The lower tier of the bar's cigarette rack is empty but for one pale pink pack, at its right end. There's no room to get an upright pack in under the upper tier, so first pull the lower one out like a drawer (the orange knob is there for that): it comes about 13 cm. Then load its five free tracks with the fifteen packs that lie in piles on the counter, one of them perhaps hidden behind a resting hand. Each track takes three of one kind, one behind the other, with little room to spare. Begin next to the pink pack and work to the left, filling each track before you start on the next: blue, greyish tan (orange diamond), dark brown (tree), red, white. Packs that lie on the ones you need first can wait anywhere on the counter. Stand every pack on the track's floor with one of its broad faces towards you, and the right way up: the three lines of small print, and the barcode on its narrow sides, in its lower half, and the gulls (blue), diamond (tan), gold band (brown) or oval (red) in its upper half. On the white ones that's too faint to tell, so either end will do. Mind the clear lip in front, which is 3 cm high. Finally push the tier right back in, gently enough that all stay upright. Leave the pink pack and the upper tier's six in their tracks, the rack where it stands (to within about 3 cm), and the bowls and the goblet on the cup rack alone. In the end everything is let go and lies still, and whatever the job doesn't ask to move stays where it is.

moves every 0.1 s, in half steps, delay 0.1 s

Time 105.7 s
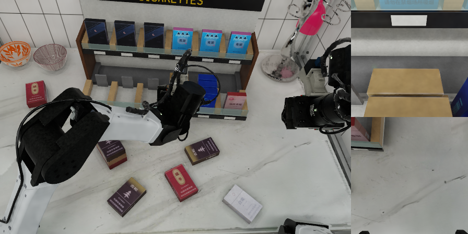C553 R579629353500586550600498504068 L506657395504536593600502495073

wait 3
L500496500
L500492500501500498500
L492482494498496499500
L484474489496492499500
L470454472487484501500
L461428461482474502500
L453402445473466501500
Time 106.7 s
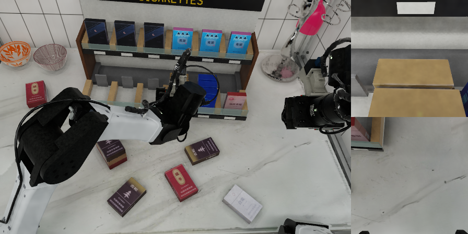C553 R579629353500586550600498504068 L504658394500542591600503498073

L448394430463462501500
L431416416451464500500
L409444406440468502500
L384478393428472502500
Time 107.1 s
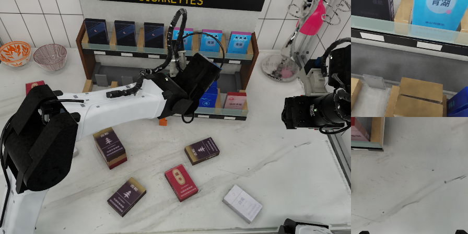C553 R579629353500586550600498504068 L502639388491554584599497513073

L374492387422476497500
L367506386419474490500
L371512387418472485500
L389522390420472479500
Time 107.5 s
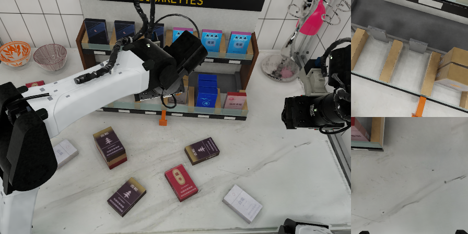C553 R579629353500586550600498504068 L487636376485579559596499527073

L402530391422474473500
L413538397427476469500
L418544400432476465500
L424554406440478471500
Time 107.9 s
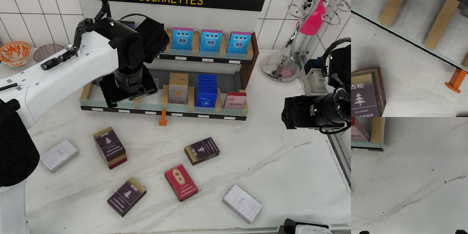C553 R579629353500586550600498504068 L474639368490594531591497540073

L433560415450482478500
L451552427463488487500
L468542441473494493500
L486518461486498495500
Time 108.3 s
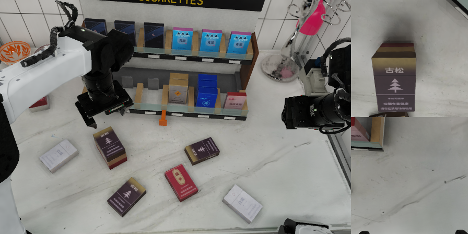C553 R579629353500586550600498504068 L461649357499600502584500554073

L492502473492500497500
L491492477
L491490477
L490490476
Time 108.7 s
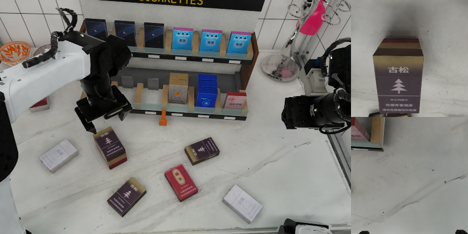C553 R579629353500586550600498504068 L461651356501600499584500555073

L490490476
L489492478
L491498482495502504500
L493502485495502504500
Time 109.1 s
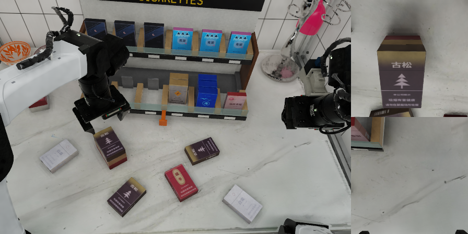C553 R579629353500586550600498504068 L460650354502600500584499555073

L496504492
L498504496
hold
hold
